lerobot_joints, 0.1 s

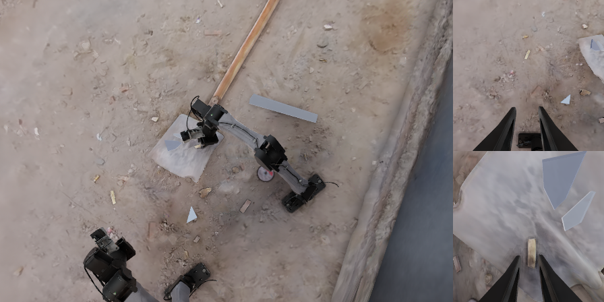R joints 17 139 126 -74 -33 -53, 437 -86 73, -12 54 -83, 92 -26 -30, 29. L joints 12 78 96 -80 7 11, 292 361 291, 47 -1 -88, 0 -100 1, 37. Camera 202 -43 1484, 10 -8 -99, -60 -80 0
{"right_j1.pos": 16.9, "right_j2.pos": 138.9, "right_j3.pos": 125.8, "right_j4.pos": -73.6, "right_j5.pos": -32.8, "right_j6.pos": -52.6, "right_grip.pos": 32, "left_j1.pos": 12.4, "left_j2.pos": 78.0, "left_j3.pos": 95.8, "left_j4.pos": -79.8, "left_j5.pos": 7.1, "left_j6.pos": 10.6, "left_grip.pos": 40}

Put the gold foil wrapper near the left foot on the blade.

{"right_j1.pos": 16.5, "right_j2.pos": 135.4, "right_j3.pos": 123.9, "right_j4.pos": -74.2, "right_j5.pos": -31.4, "right_j6.pos": -50.8, "right_grip.pos": 33, "left_j1.pos": 11.8, "left_j2.pos": 83.2, "left_j3.pos": 87.5, "left_j4.pos": -66.3, "left_j5.pos": 9.4, "left_j6.pos": 14.7, "left_grip.pos": 40}
